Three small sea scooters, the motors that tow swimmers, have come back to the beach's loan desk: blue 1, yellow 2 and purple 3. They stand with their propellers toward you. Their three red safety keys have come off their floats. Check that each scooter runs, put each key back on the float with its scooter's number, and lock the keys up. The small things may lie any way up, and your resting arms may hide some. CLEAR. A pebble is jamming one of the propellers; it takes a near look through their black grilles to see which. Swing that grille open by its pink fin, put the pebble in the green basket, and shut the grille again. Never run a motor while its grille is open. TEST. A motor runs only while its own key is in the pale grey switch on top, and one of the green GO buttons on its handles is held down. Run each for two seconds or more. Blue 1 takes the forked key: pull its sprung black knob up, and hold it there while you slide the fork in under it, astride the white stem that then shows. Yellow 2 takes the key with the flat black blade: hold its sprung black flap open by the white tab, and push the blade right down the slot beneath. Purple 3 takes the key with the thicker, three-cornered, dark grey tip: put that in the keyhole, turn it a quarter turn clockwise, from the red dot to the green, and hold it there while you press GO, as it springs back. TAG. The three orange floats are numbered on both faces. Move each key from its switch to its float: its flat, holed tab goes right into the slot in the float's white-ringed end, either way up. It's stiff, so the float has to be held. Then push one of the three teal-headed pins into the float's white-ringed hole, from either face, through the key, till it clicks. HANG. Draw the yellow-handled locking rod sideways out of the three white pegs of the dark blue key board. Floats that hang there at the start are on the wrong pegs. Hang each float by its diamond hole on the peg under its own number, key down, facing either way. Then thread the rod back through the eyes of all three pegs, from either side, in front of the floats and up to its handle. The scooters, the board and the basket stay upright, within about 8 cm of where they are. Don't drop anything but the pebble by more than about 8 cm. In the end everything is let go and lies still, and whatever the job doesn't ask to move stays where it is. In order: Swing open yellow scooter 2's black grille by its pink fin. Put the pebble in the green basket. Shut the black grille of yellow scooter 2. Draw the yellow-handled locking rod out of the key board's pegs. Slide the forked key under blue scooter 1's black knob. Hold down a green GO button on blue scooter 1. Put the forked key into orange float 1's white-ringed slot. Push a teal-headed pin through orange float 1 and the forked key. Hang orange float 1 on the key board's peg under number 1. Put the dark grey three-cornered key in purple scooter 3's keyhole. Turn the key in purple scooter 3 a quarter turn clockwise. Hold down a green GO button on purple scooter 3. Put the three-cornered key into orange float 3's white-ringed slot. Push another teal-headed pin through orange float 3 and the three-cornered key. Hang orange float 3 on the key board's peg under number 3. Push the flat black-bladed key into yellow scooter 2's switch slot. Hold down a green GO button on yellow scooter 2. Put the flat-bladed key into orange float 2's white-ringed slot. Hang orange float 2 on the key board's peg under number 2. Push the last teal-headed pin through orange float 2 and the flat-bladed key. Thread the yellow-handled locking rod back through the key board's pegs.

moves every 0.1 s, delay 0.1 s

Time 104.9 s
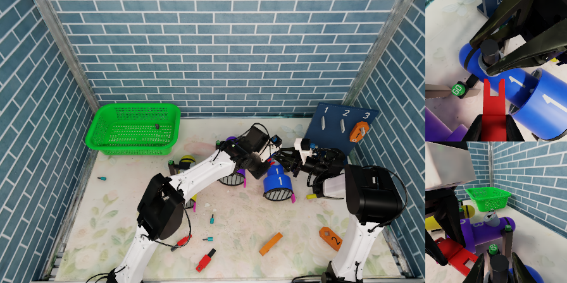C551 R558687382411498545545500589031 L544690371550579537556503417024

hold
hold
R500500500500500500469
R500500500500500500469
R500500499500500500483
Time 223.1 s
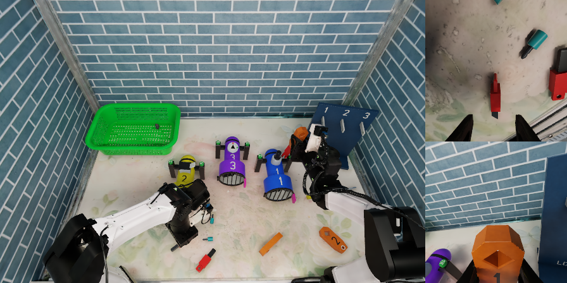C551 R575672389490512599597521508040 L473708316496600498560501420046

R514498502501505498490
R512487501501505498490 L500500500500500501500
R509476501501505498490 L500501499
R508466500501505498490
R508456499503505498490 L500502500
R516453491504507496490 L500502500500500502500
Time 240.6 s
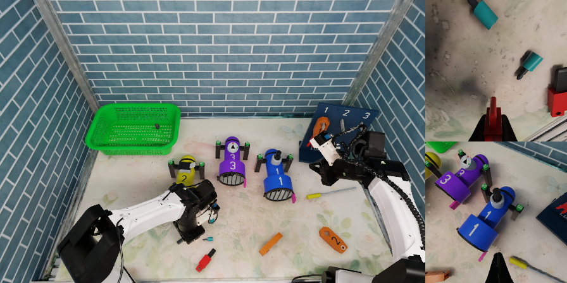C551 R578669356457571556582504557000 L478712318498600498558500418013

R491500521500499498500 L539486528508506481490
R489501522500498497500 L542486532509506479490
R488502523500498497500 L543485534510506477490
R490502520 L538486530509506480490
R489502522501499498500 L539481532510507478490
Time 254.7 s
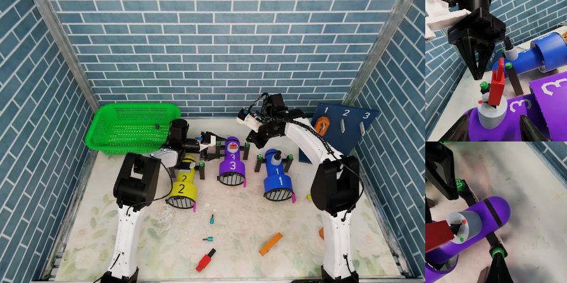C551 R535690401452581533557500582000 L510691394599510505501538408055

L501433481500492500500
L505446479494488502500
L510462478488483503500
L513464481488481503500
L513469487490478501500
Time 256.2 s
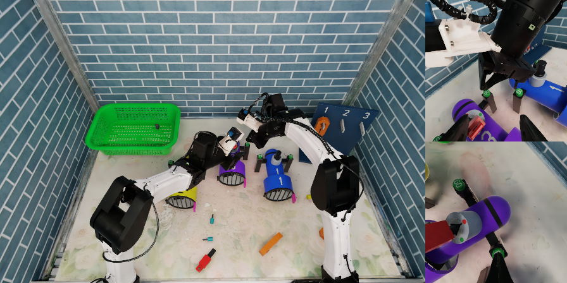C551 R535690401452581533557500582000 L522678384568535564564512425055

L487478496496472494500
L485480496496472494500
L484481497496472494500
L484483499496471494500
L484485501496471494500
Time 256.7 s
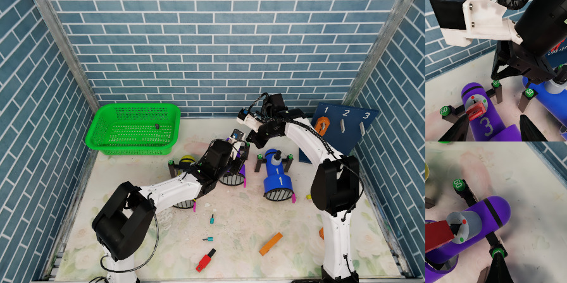C551 R535690401452581533557500582000 L520680382544541580585508449055

L488488505498471493500
L491496507499473494500
L492501506499479495500
L493501504499483496500
L494494504501486495500
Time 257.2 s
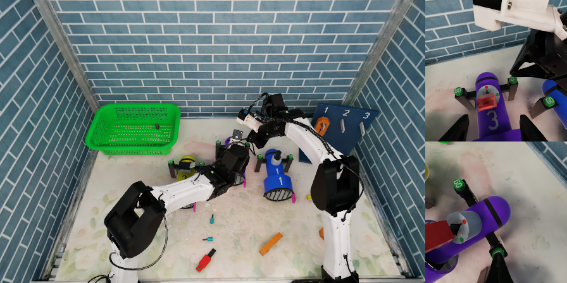C551 R535690401452581533557500582000 L518683383518545587597507477055

L498489504503489494500
L500489503503491494500
L501491502502491495500
L502491503502492495500
L502490502502493495500
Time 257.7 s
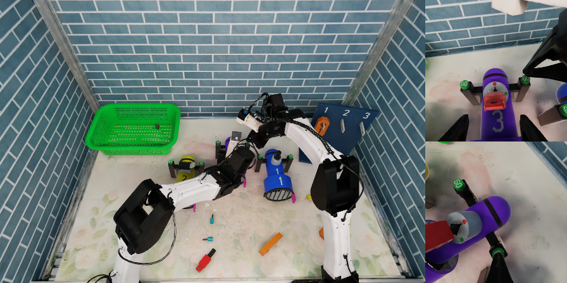C551 R535690401452581533557500582000 L517687385506546589599506490055

L501489500502495495500
L501487500503497495500
L502484499503499495500
L503484499503500496500
L504484499503500496500
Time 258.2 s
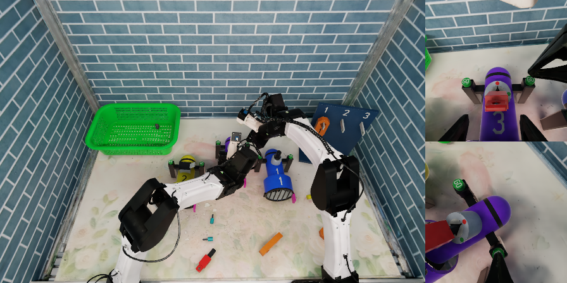C551 R535690401452581533557500582000 L517688386501546589600506496055

L504484499503500496500
L503484500503500496500
L502485500502500496500
L501486501502500496500
L501487501502500497500
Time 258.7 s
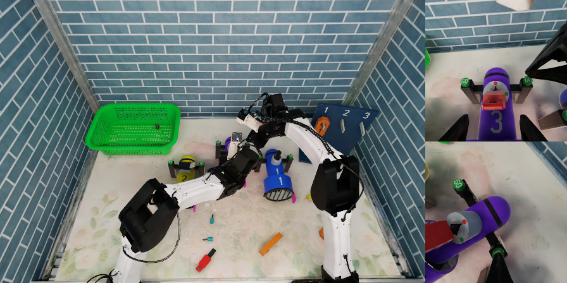C551 R535690401452581533557500582000 L518687385502545589600505496055

L500489500502500498500
L500490500
L500491500
L500495500
hold
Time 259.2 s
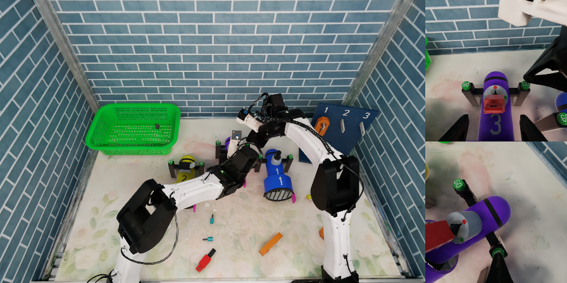C551 R535690401452581533557500582000 L518684385503543590600503496055

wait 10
L499503503
L497504505502500501500
L497505506
L498507506503501502500
L498512504502502503500
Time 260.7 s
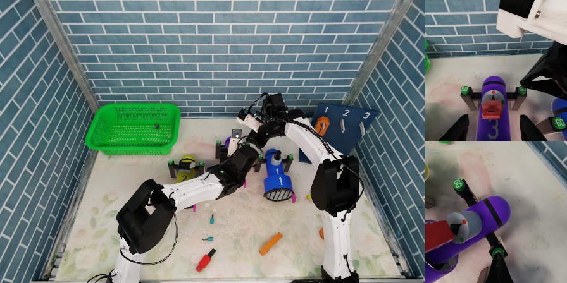C551 R535690401452581533557500582000 L519682386504541591600501495055

L497516504502502504500
L497517505502502504500
L497517506502502504500
L497518509500501504500
L497521511499501504500
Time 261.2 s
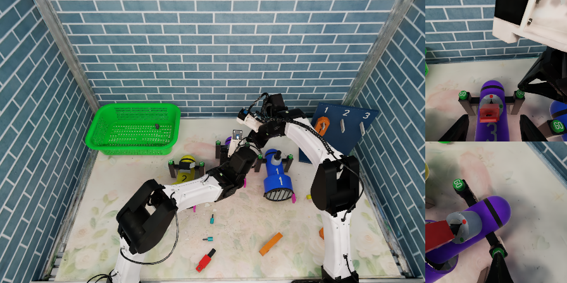C551 R535690401452581533557500582000 L519682387506536593600501493055

L497523512498501504500
L498524513497501504500
L500522512497501503500
L502518510497502503500
L502515508498502502500
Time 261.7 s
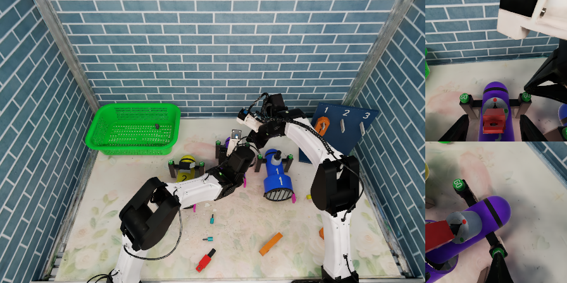C551 R535690401452581533557500582000 L518684390504535593600503494055

L502514506498502502500
L501515505498502502500
L501515505497502502500
L501516505497502502500
L501514504497501502500
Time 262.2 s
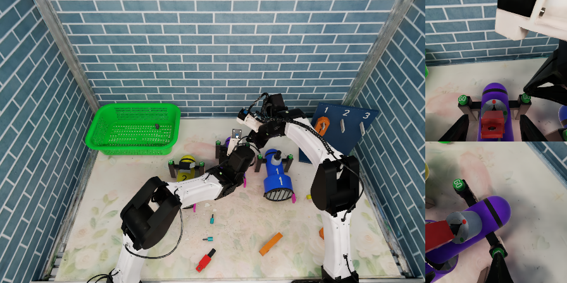C551 R535690401452581533557500582000 L518685390505535593600503494055

L501510502
L501503500
hold
hold
L499500500500500500460
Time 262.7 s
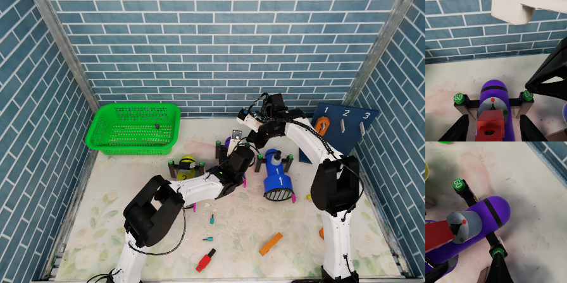C551 R535690401452581533557500582000 L519688391505537593600504493055

L499500500500500500460
L499500500500500500463
L500500499500500500477
L500500499500500500478
L500500499500500500478
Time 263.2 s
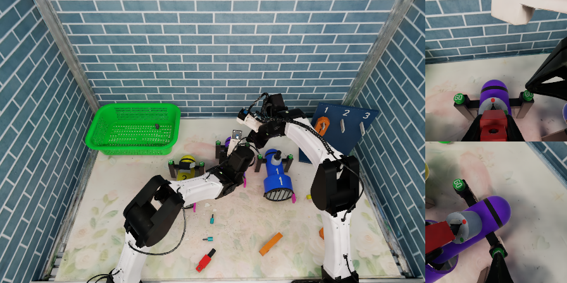C551 R535690401452581533557500582000 L519688391505537593600505493024

L500500499
L500500499
L500500499
L500500499
L499500502494505502490
L499500504488511504490
L499500504488517508490
L499501503490522509490
L500501502494524511490
L501502501497526512490
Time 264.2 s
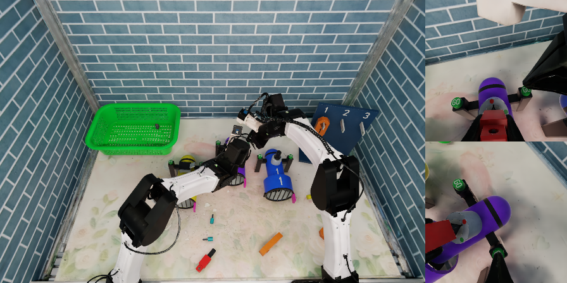C551 R535690401452581533557500582000 L518687392515547587597510478024

L501502500499527513490
L501502500501527513490
L501502499502527513490
L501502499502527512490
L501502499502528512490
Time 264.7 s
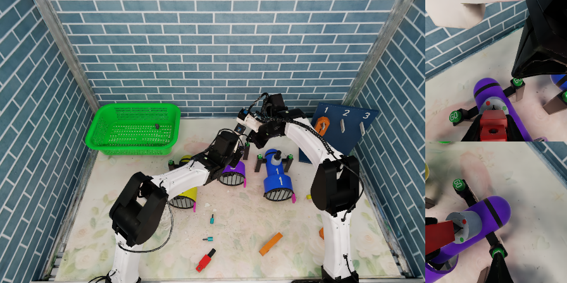C551 R535690401452581533557500582000 L518687393534552578583522449024

L501502499502528512490
L501502499502527513490
L501502499502527513490
L502501500502527513490
L503502500502527513490
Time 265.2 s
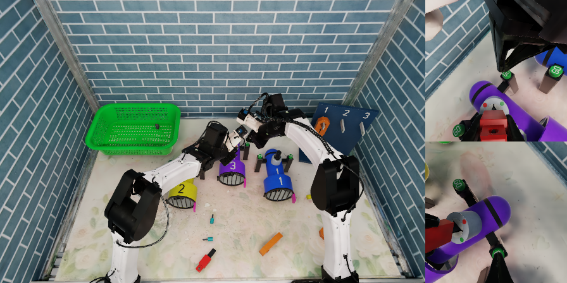C551 R535690401452581533557500582000 L518687393550558565559532426024

L503502500502527513490
L502502499503527513490
L501502499503527513490
L501502499503527512490
L501502499503527512490
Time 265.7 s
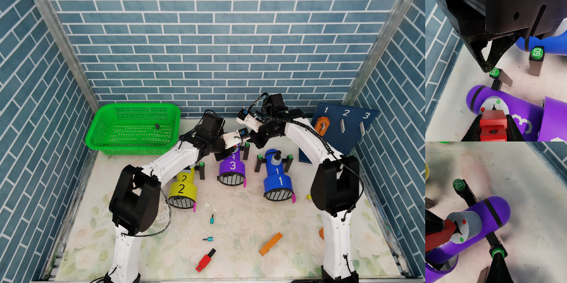C551 R535690401452581533557500582000 L518687393558566548527540412024

L501502499503527512490
L501502499503527511490
L501502499503528511490
L501502499503521507490
L501502499503513504490
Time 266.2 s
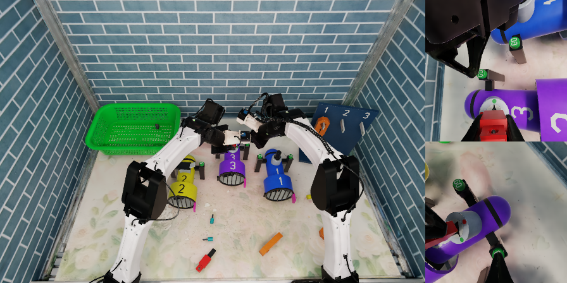C551 R535690401452581533557500582000 L518687393560575529493541409024

L501501500503507501490
L501501501501504500490
L502501501
L502501501
L501501501
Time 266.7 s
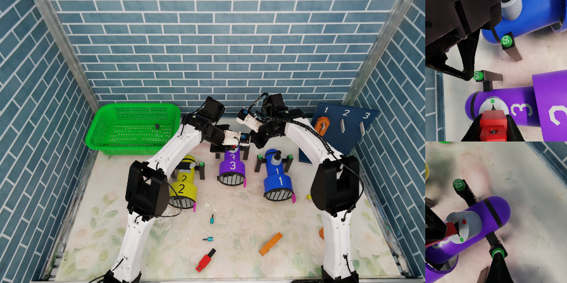C551 R535690401452581533557500582000 L518687393560576526485543411024

L502501501
L502501501
L502501501
L502501501
L502501501
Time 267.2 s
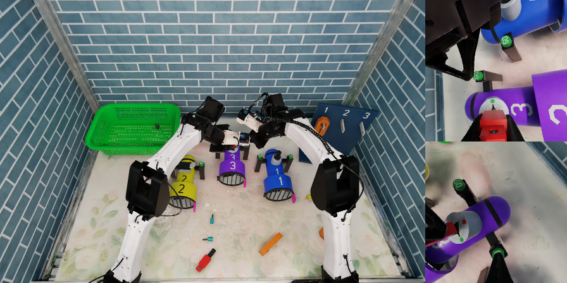C551 R535690401452581533557500582000 L518687393560576525484542411023

L502501501
L502501501
L502501501
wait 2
R501500502503500506500
R502500504506501511500
R502499502509500516500
R503486503514500519500
R502481503513500514500
R501485504509500508500
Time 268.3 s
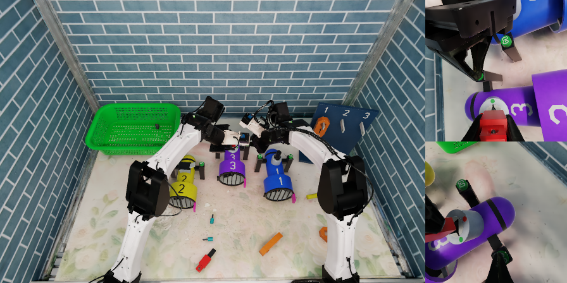C551 R535694400441572537556503583000 L518687393560576525484542411023

R500487505505500504500
R500489503504501503500
R500490501503501502500
R501490501502501502500
R501491499
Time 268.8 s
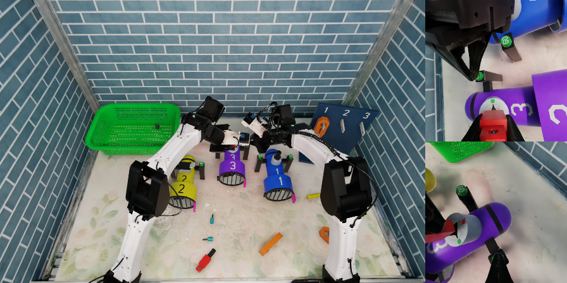C551 R535693401438568540556501583000 L518687393560576525484542411023

R501490499
R501491499
R500494500
hold
hold
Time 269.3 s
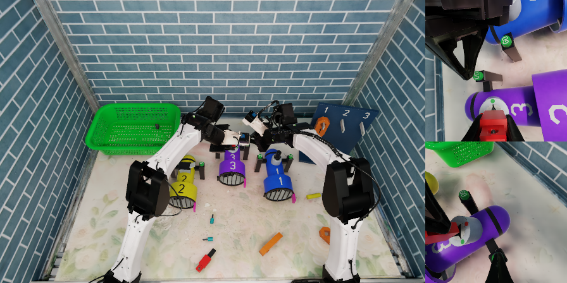C551 R535690401438566542556501583000 L518687393560576525484542411023

R500502500
R500503500
R500502500
R500502500
R500502500
R500502500
R500502500
R500502500
R500502500
R500502500
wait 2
R501503500
R501505501
R501508501
R501510501
R501513501
R501515500
R501516500
R501516501
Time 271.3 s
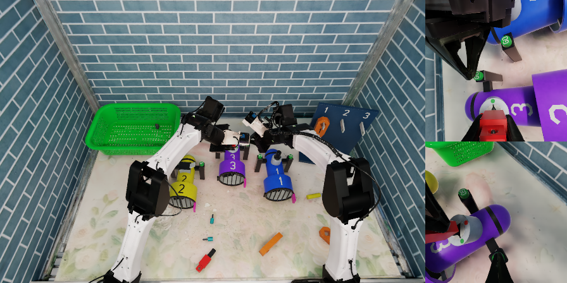C551 R535691401438566542556501583000 L518687393560576525484542411023

R502522500499501499500
R504529497497501498500
R504527497496501498500
R505527496495501497500
R506531494493502496500
